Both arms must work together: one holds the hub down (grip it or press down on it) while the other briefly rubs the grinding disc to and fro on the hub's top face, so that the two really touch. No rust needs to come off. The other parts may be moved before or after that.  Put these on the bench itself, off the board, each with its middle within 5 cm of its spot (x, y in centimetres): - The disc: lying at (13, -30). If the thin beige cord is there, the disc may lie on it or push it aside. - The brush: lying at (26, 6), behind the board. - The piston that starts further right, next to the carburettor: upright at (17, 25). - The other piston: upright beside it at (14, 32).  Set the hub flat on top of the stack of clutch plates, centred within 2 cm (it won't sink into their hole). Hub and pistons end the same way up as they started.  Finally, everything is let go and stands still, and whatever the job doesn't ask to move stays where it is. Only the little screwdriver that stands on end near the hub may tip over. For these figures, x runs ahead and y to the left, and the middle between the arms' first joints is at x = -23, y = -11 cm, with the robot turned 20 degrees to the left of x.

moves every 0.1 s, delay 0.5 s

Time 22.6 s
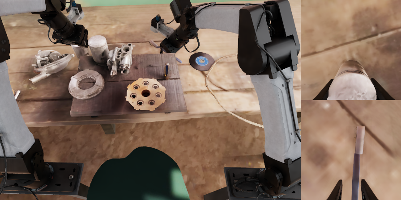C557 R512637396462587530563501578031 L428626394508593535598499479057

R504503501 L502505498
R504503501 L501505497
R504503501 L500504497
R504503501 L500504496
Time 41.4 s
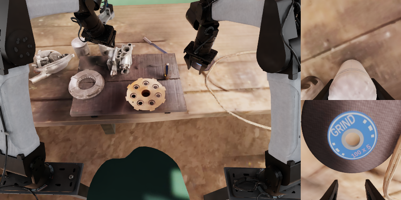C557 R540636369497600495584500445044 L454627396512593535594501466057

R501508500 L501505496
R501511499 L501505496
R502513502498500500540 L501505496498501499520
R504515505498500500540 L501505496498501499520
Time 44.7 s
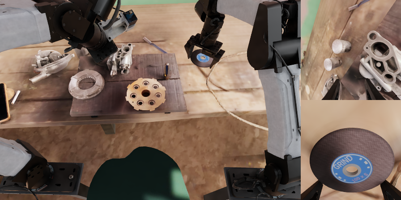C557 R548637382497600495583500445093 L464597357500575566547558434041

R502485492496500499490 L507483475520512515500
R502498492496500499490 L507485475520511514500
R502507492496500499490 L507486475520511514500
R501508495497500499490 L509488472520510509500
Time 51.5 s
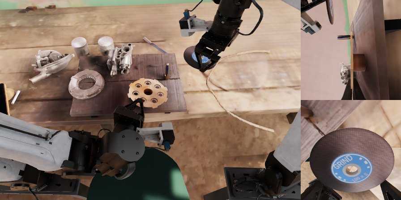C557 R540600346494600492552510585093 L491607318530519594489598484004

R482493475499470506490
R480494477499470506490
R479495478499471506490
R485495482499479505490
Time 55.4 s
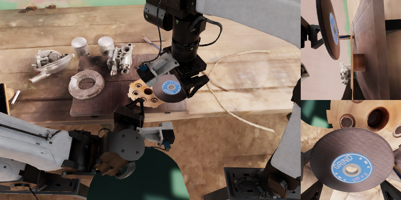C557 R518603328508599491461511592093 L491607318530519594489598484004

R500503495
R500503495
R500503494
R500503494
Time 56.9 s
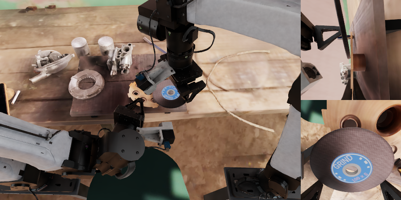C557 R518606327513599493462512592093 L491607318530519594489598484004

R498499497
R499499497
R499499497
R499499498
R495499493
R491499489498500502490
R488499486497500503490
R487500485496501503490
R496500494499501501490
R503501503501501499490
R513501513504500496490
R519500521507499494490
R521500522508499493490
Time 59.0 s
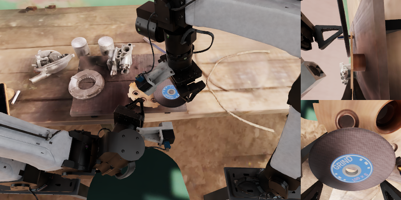C557 R519606328516599496462510592092 L491607318530519594489598484004

R503500502501501499490
R513500513504500496490
R520500521507500493490
R521499522508499493490
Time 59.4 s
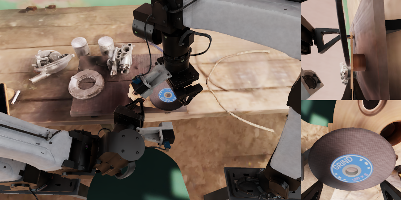C557 R516606324513599493461512591092 L491607318530519594489598484004

R522499522508499492490
R512499511504498496490
R503499502500499499490
R493499491497499503490
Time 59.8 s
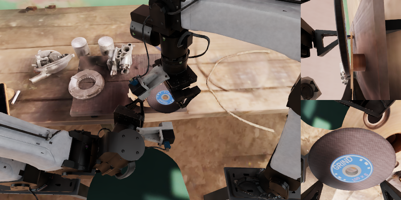C557 R515606323512599492461512591092 L491607318530519594489598484004

R487500484495500505490
R485500483494501505490
R485500483494501505490
R494500493498501502490
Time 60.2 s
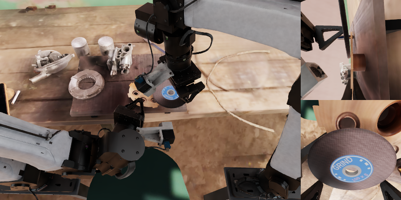C557 R519606327517599497462510592092 L491607318530519594489598484004

R503500502501500500490
R512500513504500496490
R519499521507499494490
R517499519507499494490
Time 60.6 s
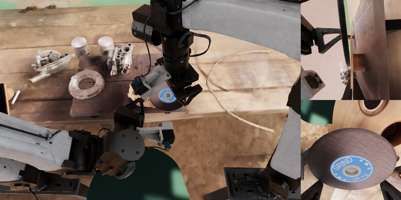C557 R516607324514599494461511591092 L491607318530519594489598484004

R518499519507499493490
R517499517507498494490
R513493513504498497490
R511487510501499501490
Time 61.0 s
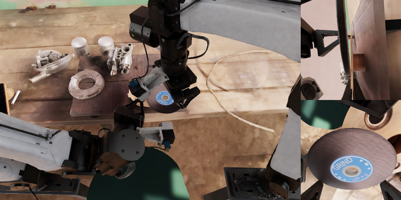C557 R515607324513599493461512591092 L491607318530519594489598484004

R508480508499500504490
R506474505498500507490
R503474502498499508490
R504477499498499507490
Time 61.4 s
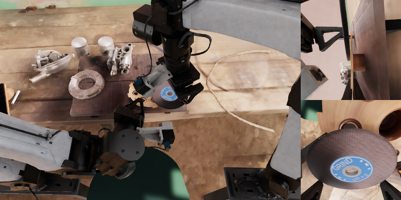C557 R518607327518598498461509592092 L491607318530519594489598484004

R504481497499499505490
R503483498500499504490
R503485499500499503490
R503486500
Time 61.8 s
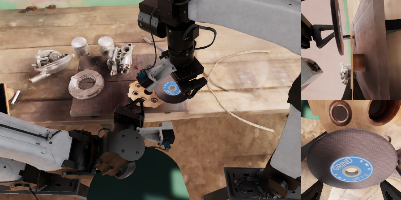C557 R520604330515599497462508592092 L491607318530519594489598484004

R503487501
R504488501
R503488501
R503488501
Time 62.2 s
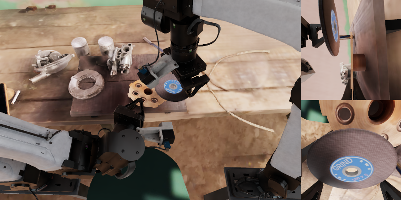C557 R520602329512599495462510592092 L491607318530519594489598484004

R503488501
R503488501
R503488501
R503489501
R503492500
R502495499
R501498499
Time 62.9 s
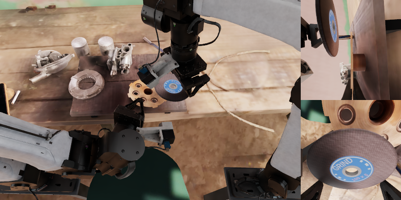C557 R520602329512599494461510592092 L491607318530519594489598484004

hold
hold
R507506499498501501490
R515513497495502501490
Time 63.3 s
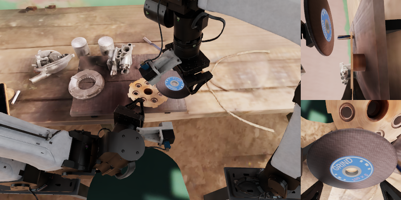C557 R521599329510599495461508592092 L491607318530519594489598484004

R528514500496509500490
R536511506498515499490
R527507508501513500490
R528504509502515499490
R530504510503517498490
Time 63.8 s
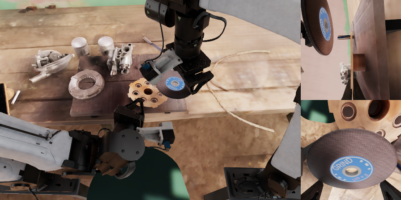C557 R523600329510599493462510592092 L491607318530519594489598484004

R528505508502515497490
R533507510503518496490
R537509510503520496490
R530509508503516496490
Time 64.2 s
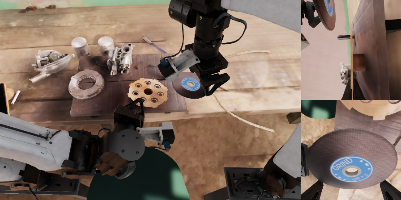C557 R534601330509599490475512596092 L491607318530519594489598484004

R529510508503518495490 L500489500
R526511508504519495490 L500479500
R529513507503522494490 L497464500
R532514508503524494490 L496453501
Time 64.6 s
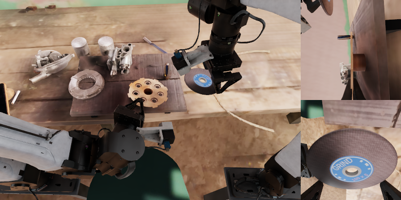C557 R543601332509599489490512599092 L491607318530519594489598484004

R524512507504519495490 L496460501
R522512506504518495490 L482476505499496499497
R522513505504518495490 L468491508499493502497
R522512506503518495490 L464496509498492501497
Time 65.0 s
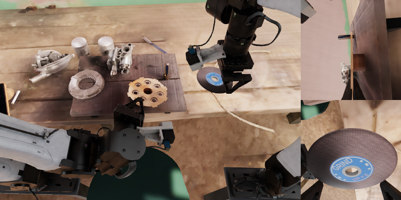C557 R552603333509599488508511599092 L491605318529519594487598484004

R524513506503518495490 L458497509499491499497
R523514506503518495490 L455502509499491499497
R522515505503517495490 L456505509499491500497
R521516505503519494490 L455504510499488500497
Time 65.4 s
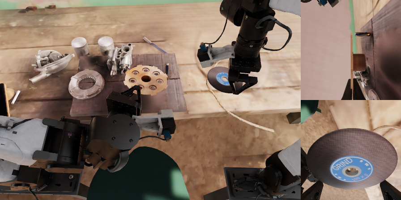C557 R561606334510599488531509595092 L488593320527519594490598483004

R521517506504520494490 L455503510499485499497
R519517505504518495490 L460504508499486500497
R520526505503513496490 L458505507500484500497
R522535506503509496490 L457504507500482500497
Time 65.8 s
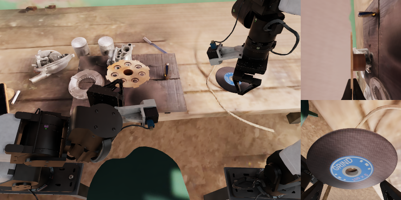C557 R567608334510599487545507589092 L477591323520519596494598482004

R521538507502506496490 L458502507501482500497
R519543509503503496490 L461503507501485500497
R515547510503501497490 L466502506502489499497
R512544508501500497490 L473502504503492498497
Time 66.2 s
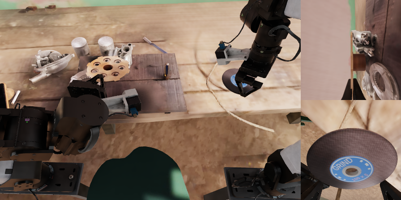C557 R573613334511598486562504579092 L464592327506521598497598479004

R509542508 L480506502502496500497
R508539509501499497490 L487506502
R506536506501499498490 L493503502
R506532503 L498501501
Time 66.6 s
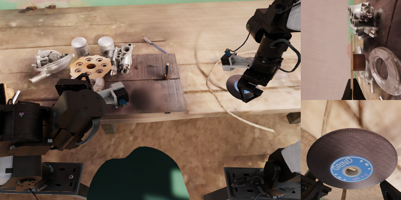C557 R579623334511599487566502575092 L452593330491522597500598478004

R505523503 L502500500
R504517502 L503501500
R504514501499499497514 L502501500
R504513498498500497500 L502501500
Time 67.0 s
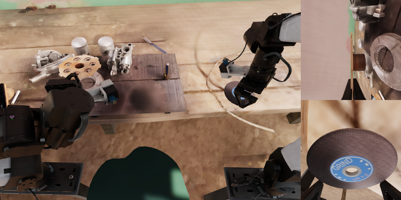C557 R580631335511599487566502575092 L446595330486521597500598479004

R504513496498500497500 L502501500
R504513496497500497500 L502501500
R504513496497500497500 L502501500
R504512496497500497500
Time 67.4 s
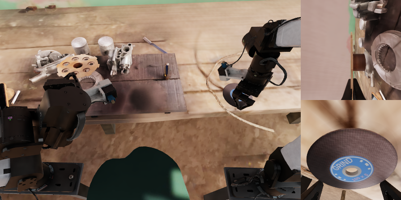C557 R580635337511599489566501575092 L446595331485520597499598479004

R504512496497500497500
R504512496497500497500
R505503495497500497500
R506493494497500497500
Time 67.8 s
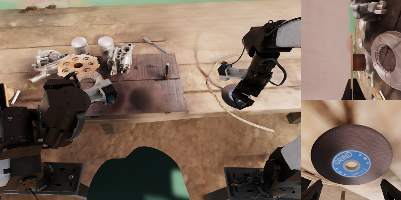C557 R580635337511599490566500575094 L446595331486520597499598479004

R507481493497500498500
R508473493
R508469495
R507471494
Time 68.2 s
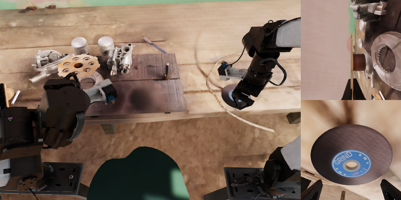C557 R580635337511599490566500575094 L446595331486520597500598480004

R506477492
R506483492498499498500
R505486493498499498500
R505487495
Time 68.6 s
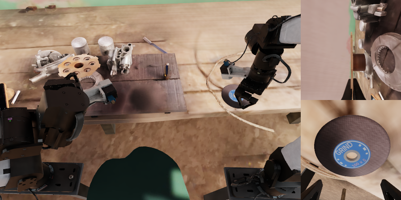C557 R582629336511599489567501575094 L446595331487520597501598480004

R505488497
R505488498
R505488498
R505488498
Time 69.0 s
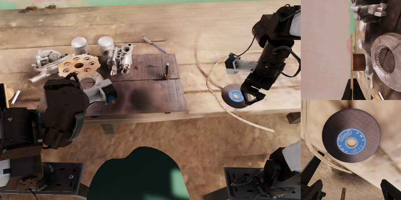C557 R583624335511599488566501575094 L446595331487520597501598480004

R504491498
R503494498
R503496499
R503497500
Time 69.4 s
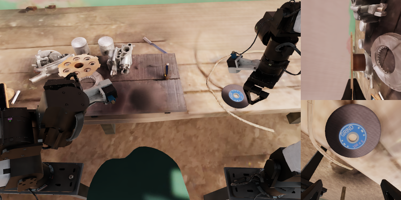C557 R583621334512599487566502575094 L446595331487520597501598480004

R503497500
R503497500
R503497500
R503497500
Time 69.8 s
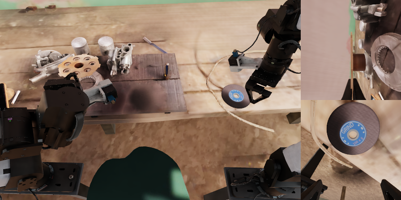C557 R584620333512598487566502575094 L446595331487520597501598480004

R503497500
R503497500
R503497500
R502498501
R501498501
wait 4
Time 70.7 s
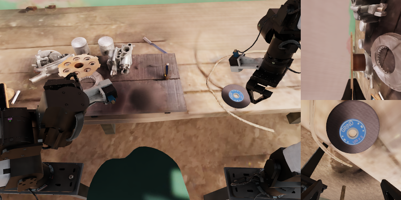C557 R584619333513598487566501575094 L446595331487520597501598480004

L500508500
L500515500
L500520500
L501519501
L502515501
L503515501
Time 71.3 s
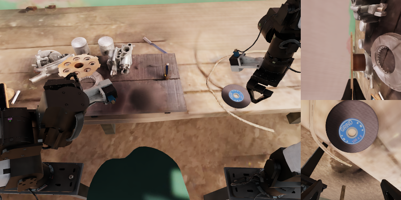C557 R584619333513598487566501575094 L446595331487520597501598480004

L503511501501500497497
L503507502501500497497
L502506501
L502505500
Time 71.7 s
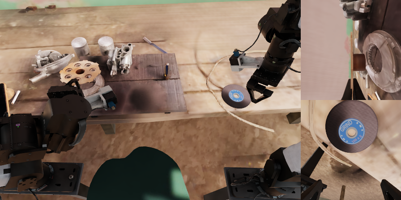C557 R584619333513598488566501575094 L445602330487521597499598479004

L501505500499501500540
L501505500499501501540
L500506500499501501530
L500508499498501503505
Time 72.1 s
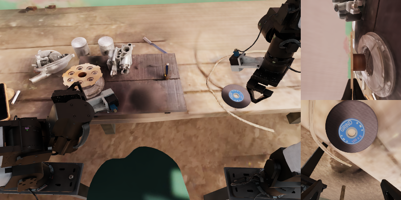C557 R584619333513598488566501575094 L446605331487520597501598480004

L499509499497501504500
L499509499497501505500
L498509499497501505500
L499509499497501505500
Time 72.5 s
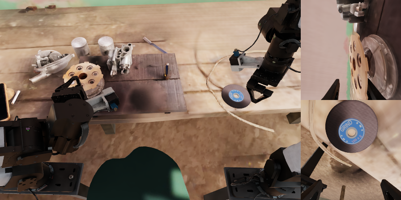C557 R584619333513598488566501575094 L446604331487518597505598482044

L501509494496503505500
L503509490496506505500
L507508483494510506500
L510507477493514506500
L511506475492515507500
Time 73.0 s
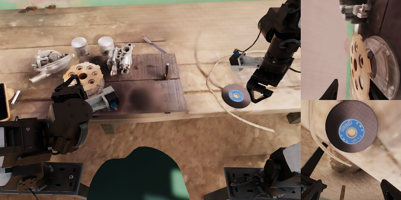C557 R584619333513598488566501575094 L446603331487518598506598483046

L509503475492515507500
L504497480490512509500
L500492483488510510500
L498490486487509510500
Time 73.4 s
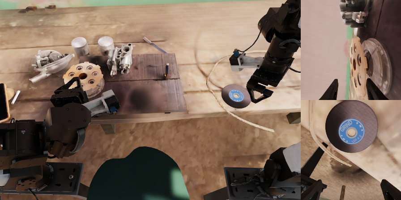C557 R584619333513598488566501575094 L449603328495519598506598481046

L498492487486509510500
L498500488488508511500
L497505490489507511500
L497510492492505510500
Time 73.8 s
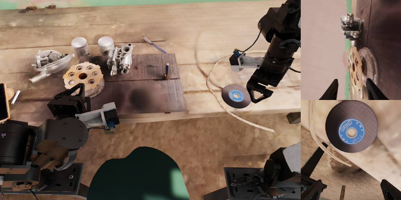C557 R584619333513598488566501575094 L454599321511523597504597476046

L497511495493504509500
L497510496495503508500
L498508496495502507500
L498507496496502507500
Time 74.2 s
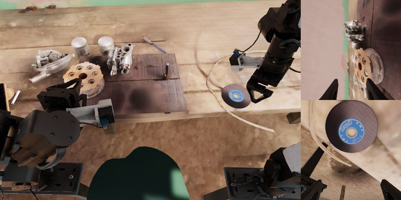C557 R584619333513598488566501575094 L455592318517531594502595468046

L498507497496502506500
L498507497496502506500
L498507497496502506500
L498507497497502506500
